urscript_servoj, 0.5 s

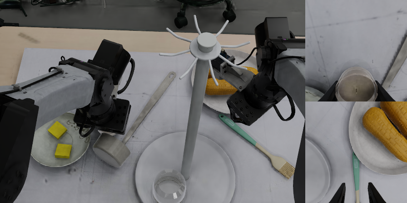R joints 2 108 80 -52 -9 -41, 389 -186 71, 17 17 -97, 70 -72 -1, 38. L joints -21 112 72 -38 -3 -12, 376 98 20, 22 -3 -98, -16 -99 0, 56. Camera -74 -21 818, 54 3 -84, 5 -100 0
servoj([0.0427, 1.8877, 1.3957, -0.9005, -0.1619, -0.7203]) # right
rq_move(154) # right
servoj([-0.3602, 1.9498, 1.2642, -0.6663, -0.0475, -0.2025]) # left
rq_move(105) # left

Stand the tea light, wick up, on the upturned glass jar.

rq_move(157) # right
servoj([-0.3927, 1.8254, 1.4340, -0.9313, -0.0550, -0.2672]) # left
rq_move(122) # left
